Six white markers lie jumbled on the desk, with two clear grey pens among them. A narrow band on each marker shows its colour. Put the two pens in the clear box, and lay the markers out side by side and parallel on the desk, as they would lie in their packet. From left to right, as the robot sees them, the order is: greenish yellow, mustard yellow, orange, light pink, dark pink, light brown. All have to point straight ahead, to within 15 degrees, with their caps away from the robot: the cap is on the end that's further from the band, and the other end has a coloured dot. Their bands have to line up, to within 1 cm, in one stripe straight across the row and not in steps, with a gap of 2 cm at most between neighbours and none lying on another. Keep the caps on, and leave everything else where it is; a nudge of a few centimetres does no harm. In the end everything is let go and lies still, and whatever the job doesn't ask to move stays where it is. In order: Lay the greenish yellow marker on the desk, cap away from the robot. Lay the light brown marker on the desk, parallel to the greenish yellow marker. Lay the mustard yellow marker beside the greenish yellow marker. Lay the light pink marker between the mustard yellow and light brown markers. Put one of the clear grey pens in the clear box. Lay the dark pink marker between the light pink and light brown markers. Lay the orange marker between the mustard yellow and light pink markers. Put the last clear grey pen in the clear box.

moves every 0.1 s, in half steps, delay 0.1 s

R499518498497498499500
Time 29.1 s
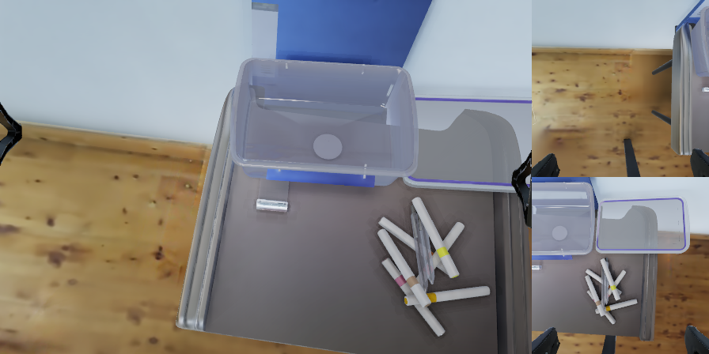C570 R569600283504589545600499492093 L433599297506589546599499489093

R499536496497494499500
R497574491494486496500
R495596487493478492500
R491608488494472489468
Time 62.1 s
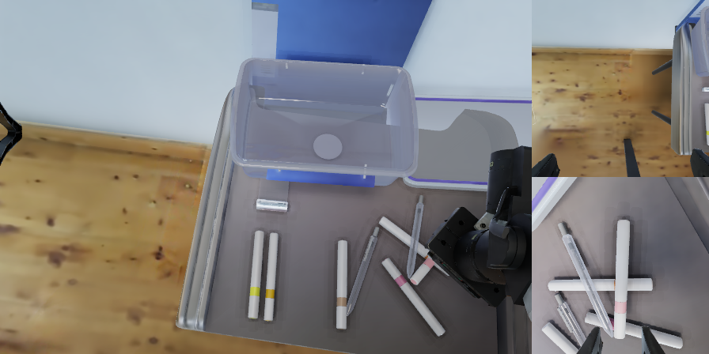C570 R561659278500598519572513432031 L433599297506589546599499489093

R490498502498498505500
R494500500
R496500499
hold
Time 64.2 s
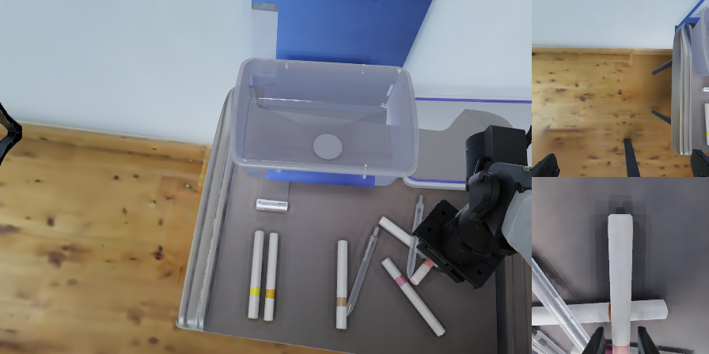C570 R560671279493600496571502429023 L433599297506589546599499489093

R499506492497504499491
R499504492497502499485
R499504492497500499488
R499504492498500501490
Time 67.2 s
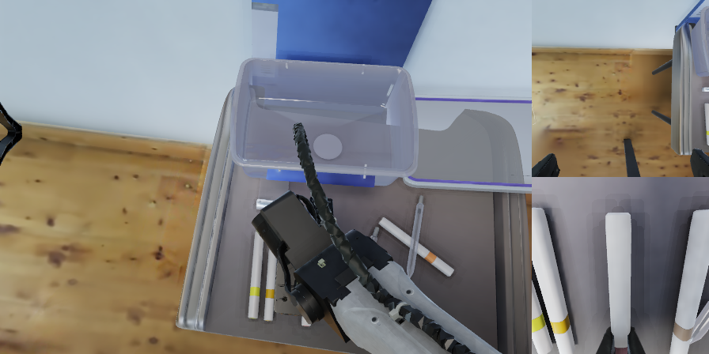C570 R515671268496600507599505491011 L433599297506589546599499489093

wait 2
R499506503497500499490
R498512505492500496490
R499516504492500495490
R502518499492500495490
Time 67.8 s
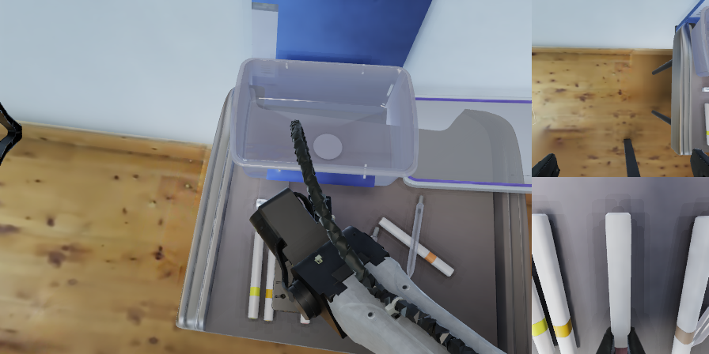C570 R515671269497600507599504491011 L433599297506589546599499489093

R505512496492498496490
R505506496
R503506497
R504504492
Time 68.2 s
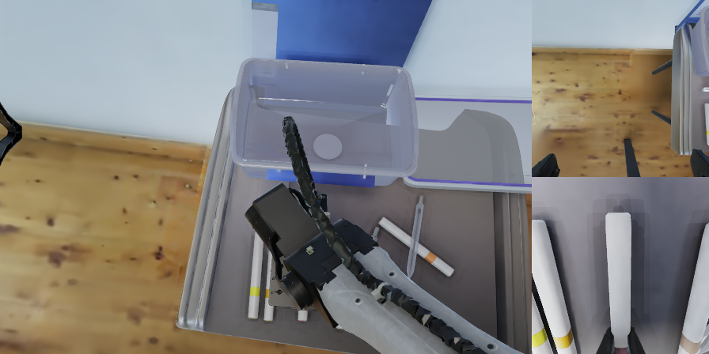C570 R514673270498600505600503491011 L433599297506589546599499489093

R505506492
R504504492
R504502492497500499514
R502500495497500499510
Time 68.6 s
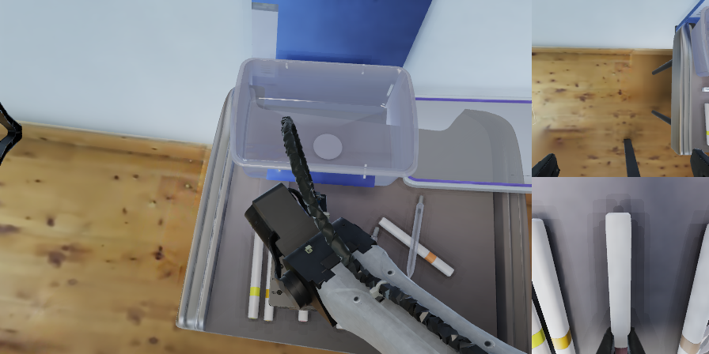C570 R514673269498600504600502491011 L433599297506589546599499489093

R501486497506500504508
R501474497511502507500
R521438505529504515500
R545408511544508520500
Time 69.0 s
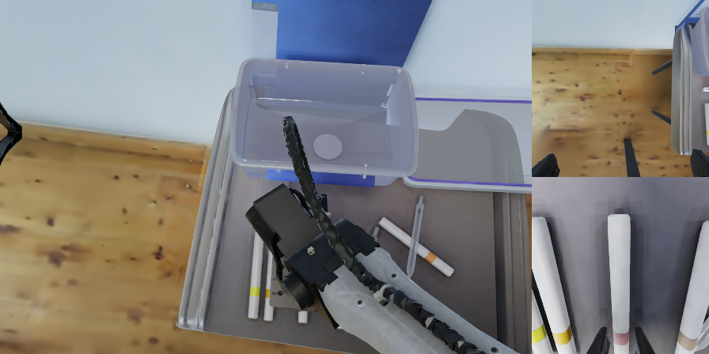C570 R515671269497600507600504491021 L433599297506589546599499489093

R593412522550518514504
R627430535548524504500
R653472534536526487508
R657496534526524478506
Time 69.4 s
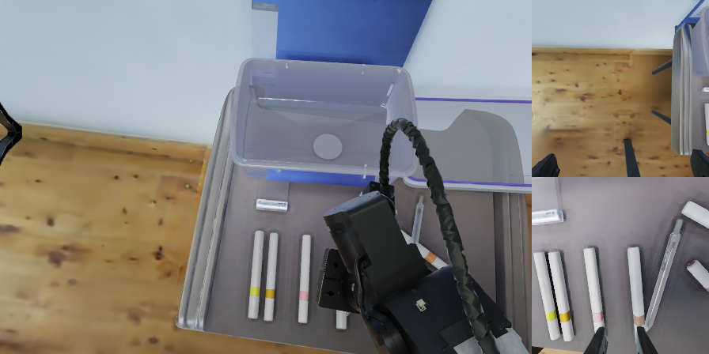C570 R529657273490594532597516481025 L433599297506589546599499489093

R628504530520518478500
R599500532519512482500
R554496527517502488500
R526492520514498493500
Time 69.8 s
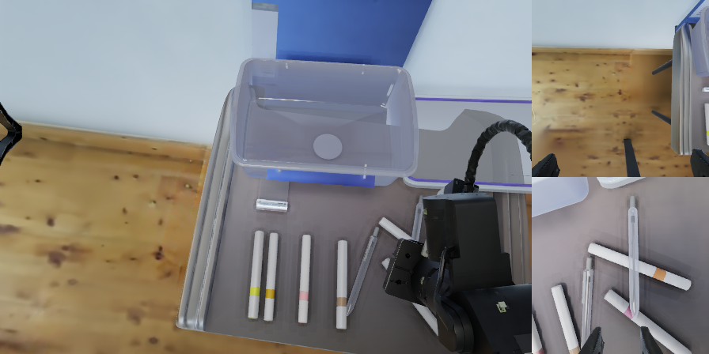C570 R550658276504593537594509468029 L433599297506589546599499489093

R510494516513496495500
R504494511512498498500
R503496509510500498500
R503496509510500498500
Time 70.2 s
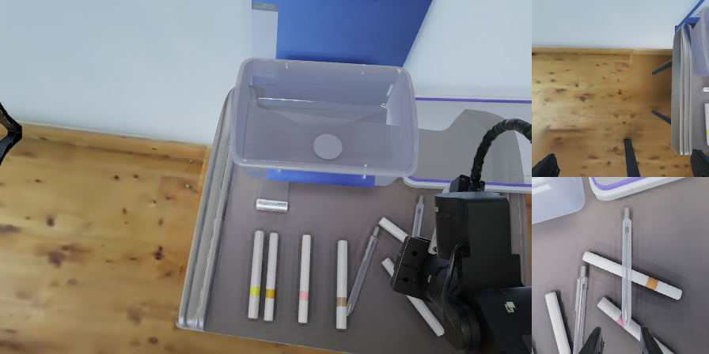C570 R551657277505592539595508470029 L433599297506589546599499489093

R503496509508500499500
R503496508508502499500
R503496508
R501498504
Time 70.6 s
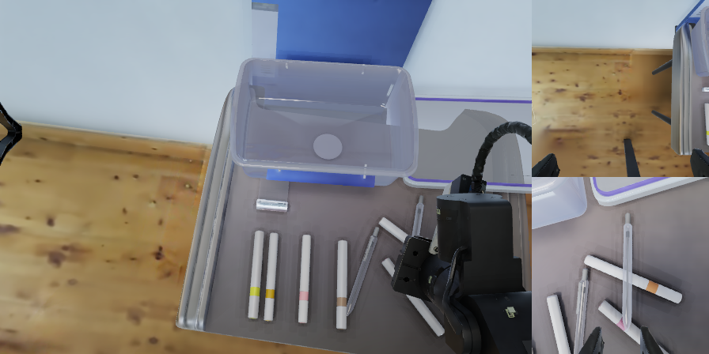C570 R552657278505591542595508471029 L433599297506589546599499489093

hold
hold
hold
hold
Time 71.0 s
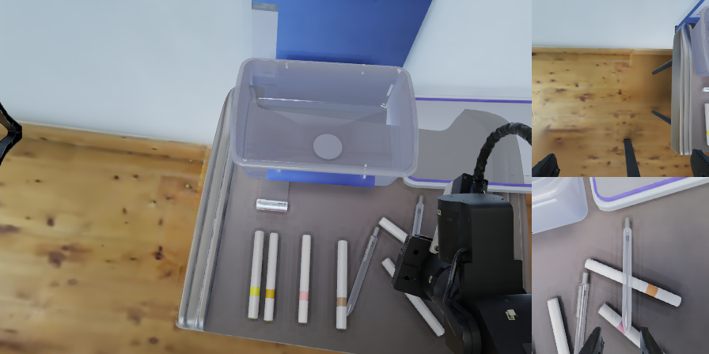C570 R552657279506590543595508471029 L433599297506589546599499489093

R500520500487502500500
R502538499478502499500
R502556499468502499500
R501556504468502499500
R500540513474502499500
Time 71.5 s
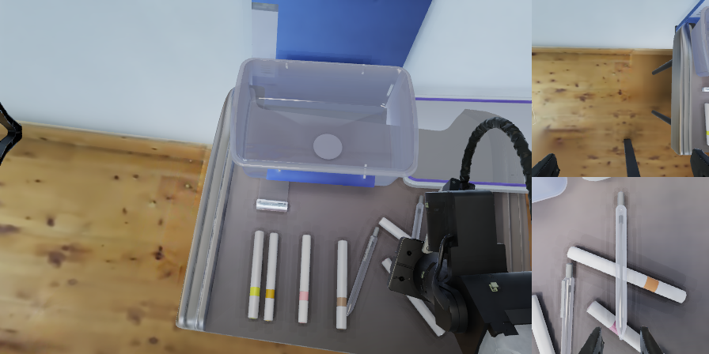C570 R552665276506595530595503470029 L433599297506589546599499489093

R501530515481502501500
R500518513487500500500
R502510510492500501500
R500502511496500501485
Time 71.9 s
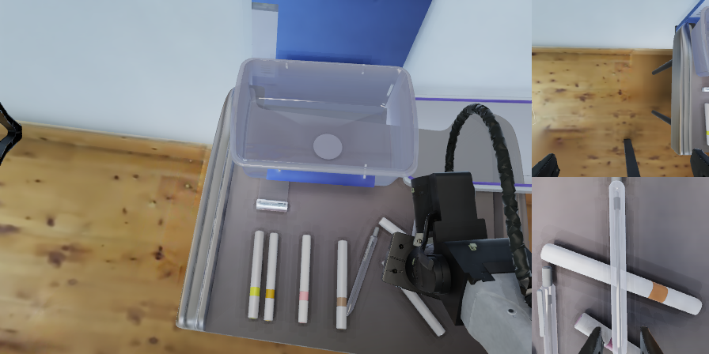C570 R552671277507598519595499469029 L433599297506589546599499489093

R500498511498500501485
R499496509498500501486
R499496509498500501494
R498496507498500501488
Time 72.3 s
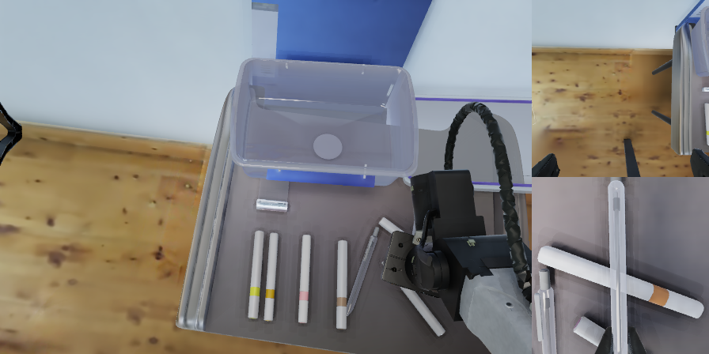C570 R552671277507598519595499469011 L433599297506589546599499489093

R500498506498500501490
R499498504498500501492
R500500500496500501492
R499500496496500501492
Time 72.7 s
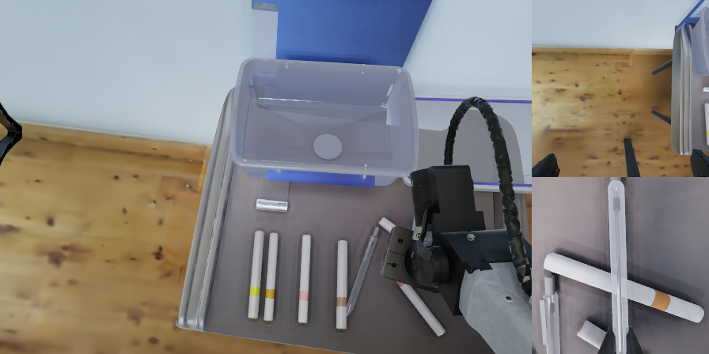C570 R552671279507598519595499469009 L433599297506589546599499489093

R499488496501500502492
R499474496506500500492
R499436498517500500492
R499400504530500500492
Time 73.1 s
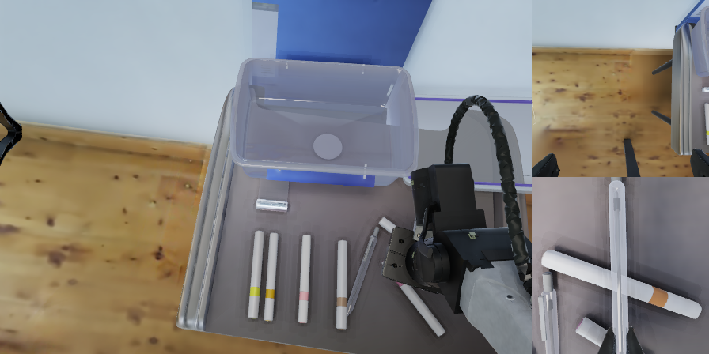C570 R552670278507598518595499469009 L433599297506589546599499489093

R497368510539502501492
R495358510540504500492
R479380531530522502492
R464404553523540504492
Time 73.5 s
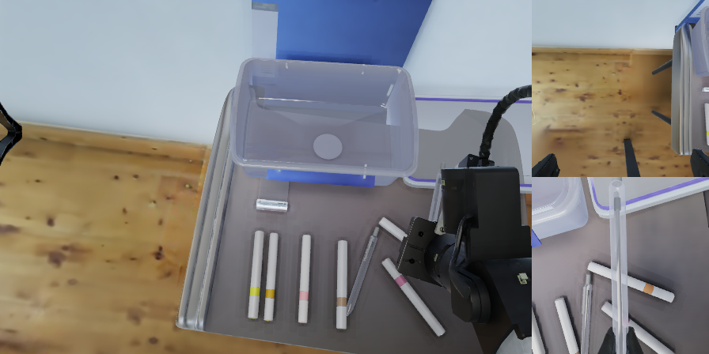C570 R552649281507592539594507468009 L433599297506589546599499489093

R442448591512564510492
R435478615508586516492
R434498628509600518492
R435498632513608519492
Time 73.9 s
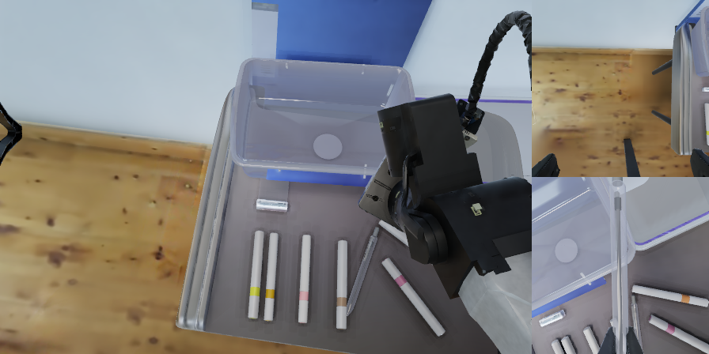C570 R541641297513590541583513446009 L433599297506589546599499489093

R436490634519612518492
R437490631523612515492
R443498612519606512492
R452506592515598507492
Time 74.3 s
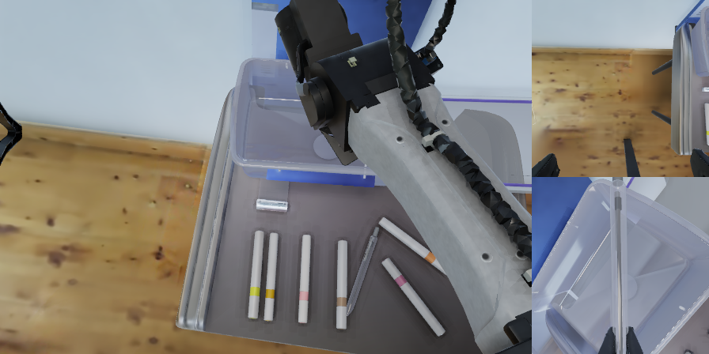C570 R527640322523590538546525415009 L433599297506589546599499489093

R477538549507574502492
R497566514499552496492
R513602483490530491492
R512620485488516490492
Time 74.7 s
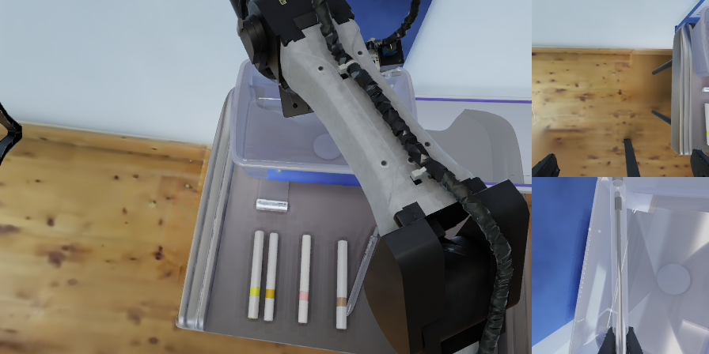C570 R520646334530589534513531406009 L433599297506589546599499489093

R509628488490508489492
R503626497492504490492
R503600501495502493492
R501574504500502494492
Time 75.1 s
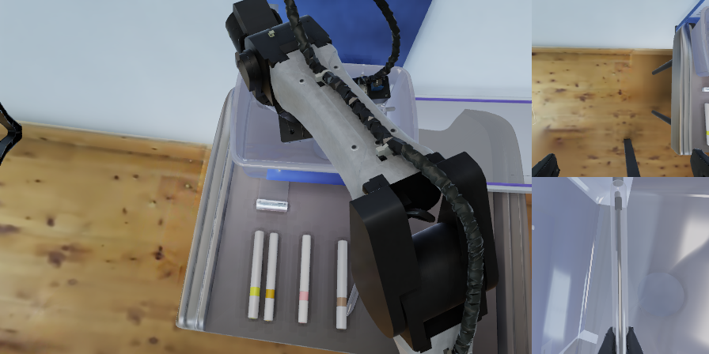C570 R521664332535590525509523403009 L433599297506589546599499489093

R501544504502500493492
R504528499
R504520494500500494492
R507520491497500492492
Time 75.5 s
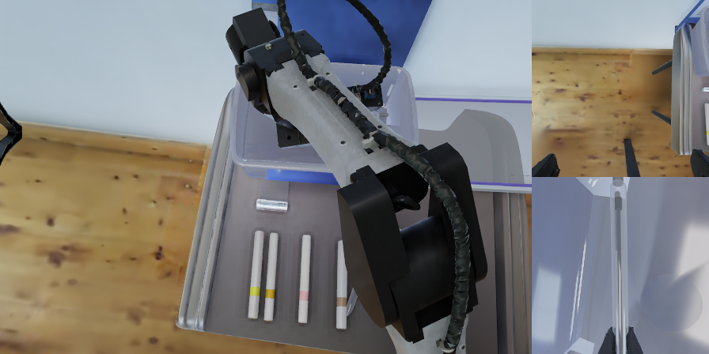C570 R521669334534590526508525403009 L433599297506589546599499489093

R507518489497500492492
R507516489497500492492
R507516489495500493492
R504510492498500494492
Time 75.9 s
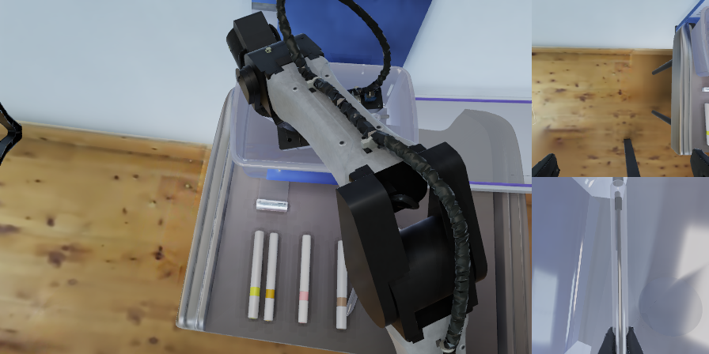C570 R521670333535590526509524403009 L433599297506589546599499489093

R501506496
hold
hold
hold
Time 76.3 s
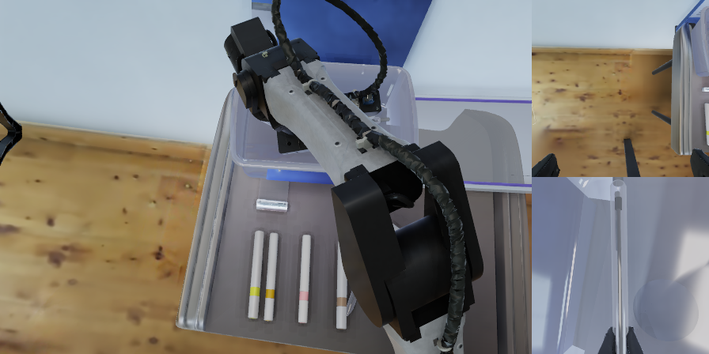C570 R521672332537589525509523403009 L433599297506589546599499489093

hold
R500498500500500500516
R500498500500500500516
R500484500501500502513
R500472500
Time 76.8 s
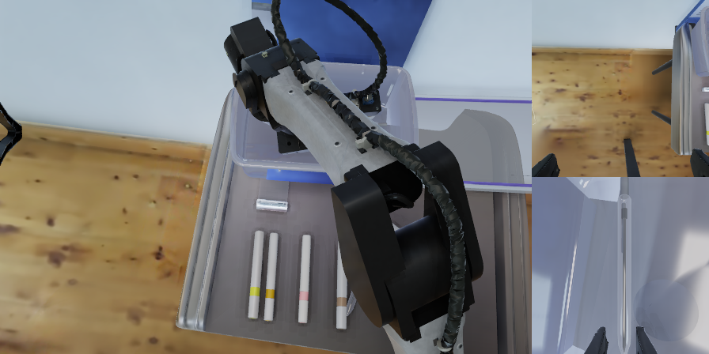C570 R522672332537589525509524403023 L433599297506589546599499489093

R500434500507500502500
R501396502512500504500
R508352487517504511510
R513312472523508517510
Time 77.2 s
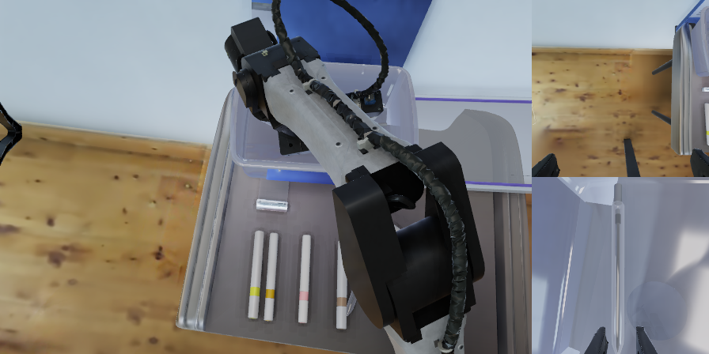C570 R522669331538589524509522403026 L433599297506589546599499489093

R534316430522516526514
R553348387517522534509
R568414352505526537505
R569456350500526540500
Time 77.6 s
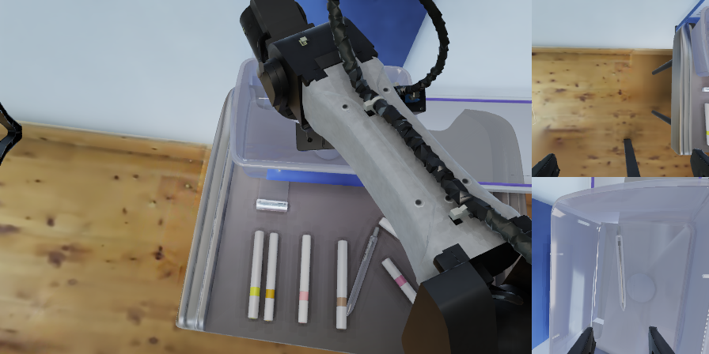C570 R528644320531589532500533406041 L433599297506589546599499489093

R561486352500524542500
R553496359504520545500
R549522365509522548500
R547546370512524551500
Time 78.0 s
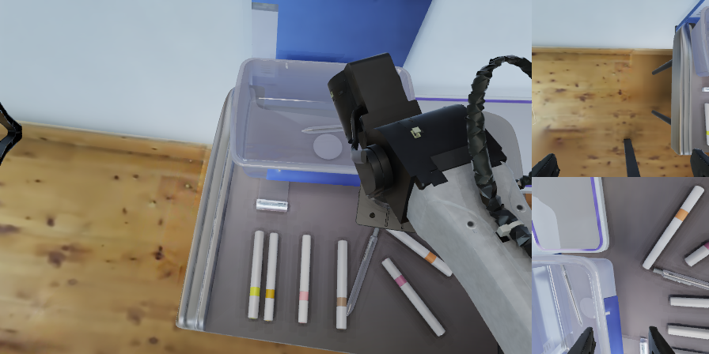C570 R542643293522594525482529406041 L433599297506589546599499489093

R539574384513526548500
R528584402516526545500
R507568449517514536500
R495548485518506527500
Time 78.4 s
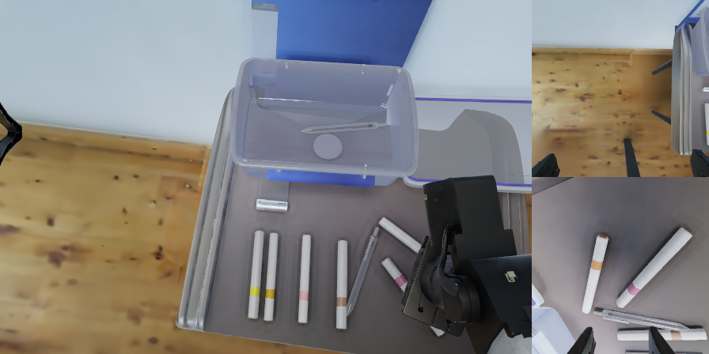C570 R553657269509597522460523411041 L433599297506589546599499489093

R485518518519496518500
R484502527517494513500
R486490526516494509500
R489488521513494508500
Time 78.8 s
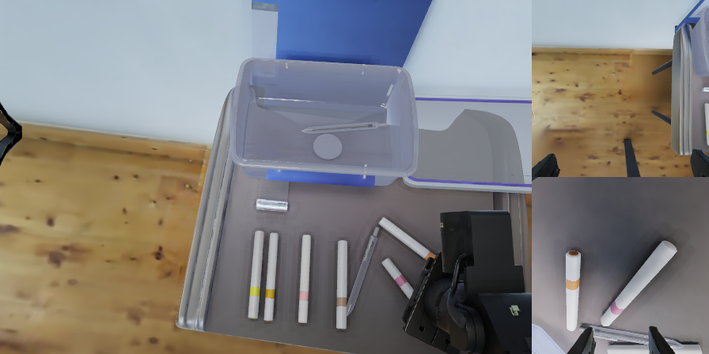C570 R553663267503597525456523413041 L433599297506589546599499489093

R488490515511494507500
R489490510509494507500
R489490510508494505500
R492492507506496506500
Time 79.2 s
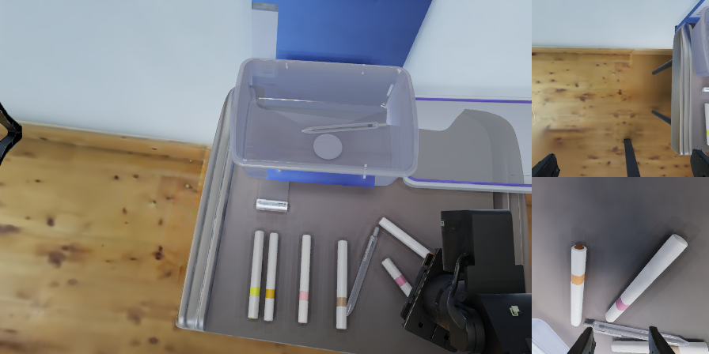C570 R552663268502596527456525414041 L433599297506589546599499489093

R496494506506498504500
R497496503
hold
hold
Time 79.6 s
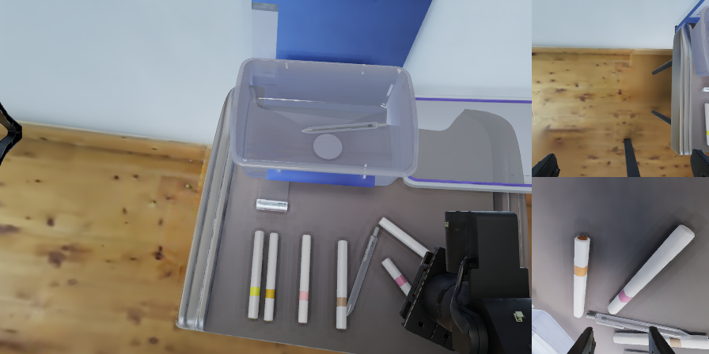C570 R551662269499595530457527414041 L433599297506589546599499489093

hold
hold
R501518502487500498500
R501538502474500499500
R501554504461500499500
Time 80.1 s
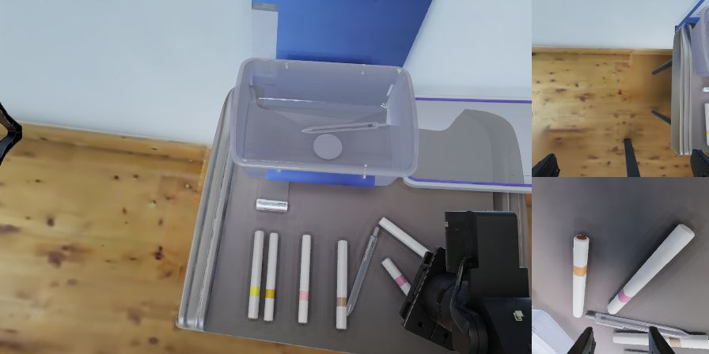C570 R551663269499596527457524413041 L433599297506589546599499489093

R502556510460500500500
R501542515470500498500
R501530515478500499500
R502520510485500499500
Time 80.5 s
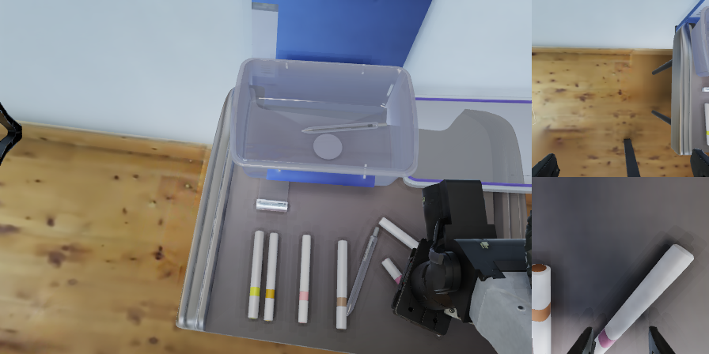C570 R551673269499600505457504410041 L433599297506589546599499489093

R500514506487500498500
R500504506493500498486
R502500506496500499486
R503498501496500499483
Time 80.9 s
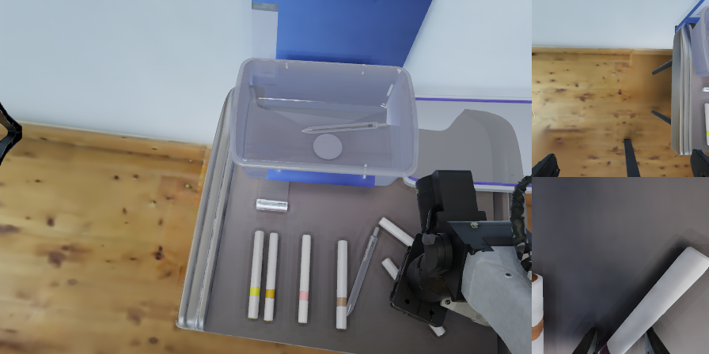C570 R551676269499600500457499410032 L433599297506589546599499489093

R501498502496500499490
R501498502496500499486
R501498502496500499491
R501498497496500499485
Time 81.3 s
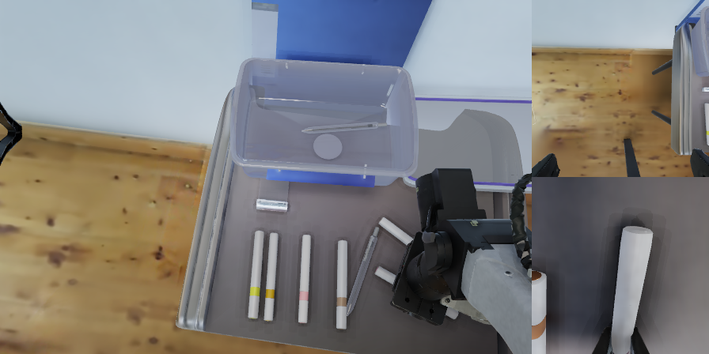C570 R551675270499600500457499410013 L433599297506589546599499489093

R500500494496502499488
R500500494497500499490
R501500496497500499490
R501500497499500498490
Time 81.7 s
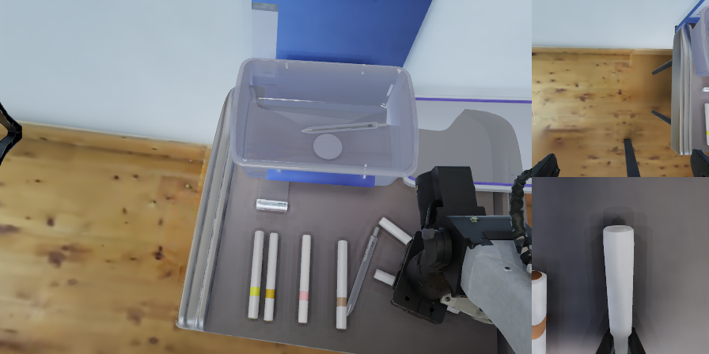C570 R551675270499600499457498410011 L433599297506589546599499489093

hold
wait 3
R501488502508500499490
R501474502516500498490
R489444504533478498490
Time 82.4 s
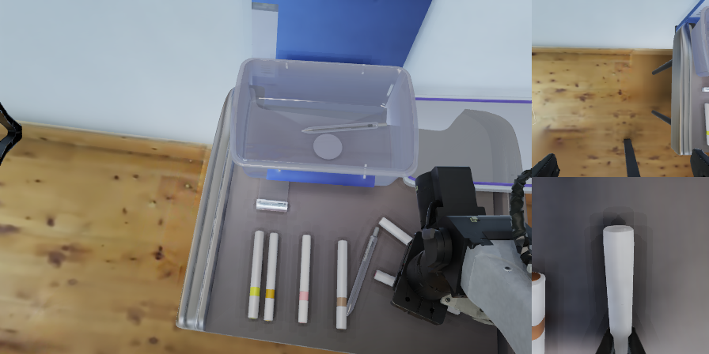C570 R551675270499600499457499410011 L433599297506589546599499489093

R477424500544456499490
R454438496533416497490
R438464495516384490490
R426496491500362483490
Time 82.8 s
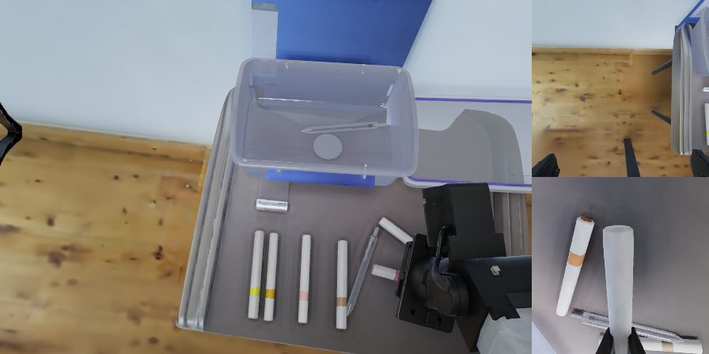C570 R547663271498598520480519404011 L433599297506589546599499489093

R424502496497352480490
R421496505505348479490
R419492512510346480490
R421500512513348483490
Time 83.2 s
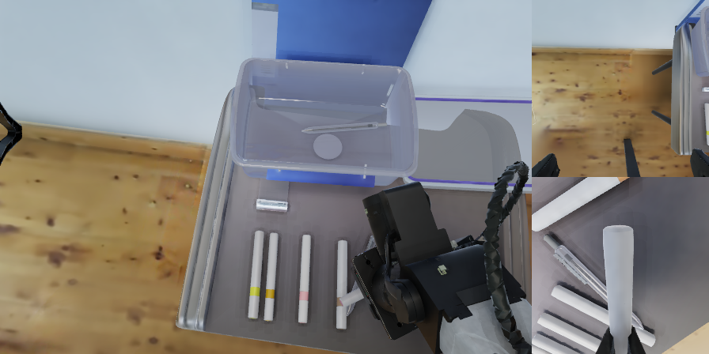C570 R535664269495599514550515415011 L433599297506589546599499489093

R424506515513350483490
R438524516505372485490
R445534520500392487490
R463530522497430492490
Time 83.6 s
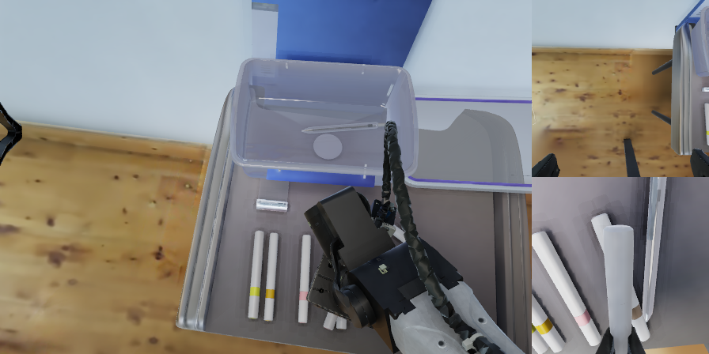C570 R525667267495600508594507467011 L433599297506589546599499489093

R476520522501458496490
R484506521504478501490
R485498518508486504490
R487496517508490504490
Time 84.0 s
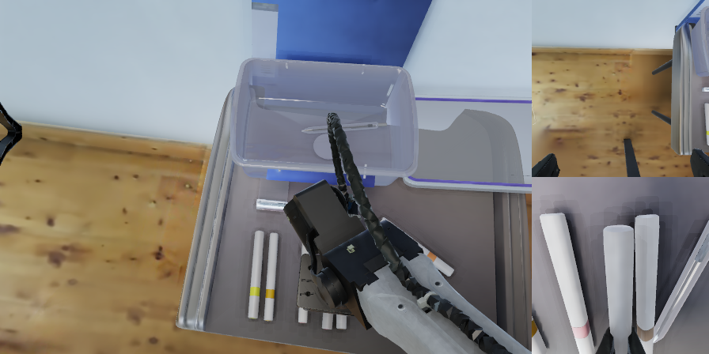C570 R523671268498600503599503487011 L433599297506589546599499489093

R486496516508494505490
R486496516506494506490
R486496516506496506490
R488496513506496504490
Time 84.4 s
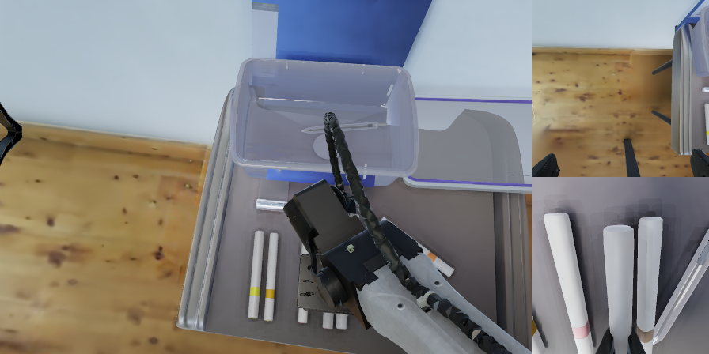C570 R523671268498600504599503490011 L433599297506589546599499489093

R491498510504498505490
R493498505
R496500501
hold
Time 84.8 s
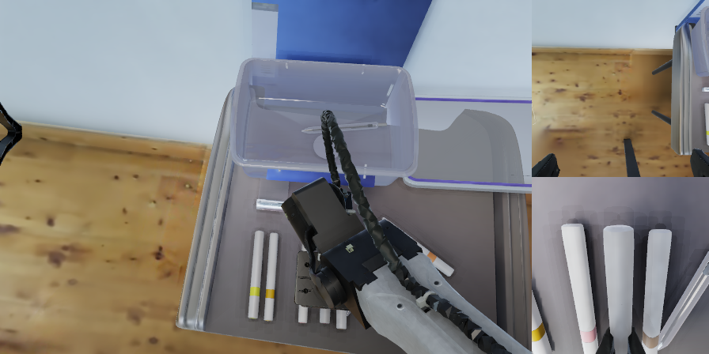C570 R522671270496600506600504491011 L433599297506589546599499489093

hold
hold
hold
hold
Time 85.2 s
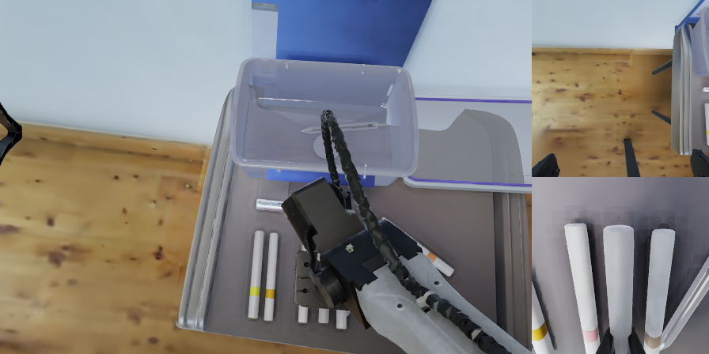C570 R521671270495600506599505491011 L433599297506589546599499489093

hold
R501510497494500496490
R499522496491500493490
R499526496488500491490
R500526494489500493490
R501514496494500496490
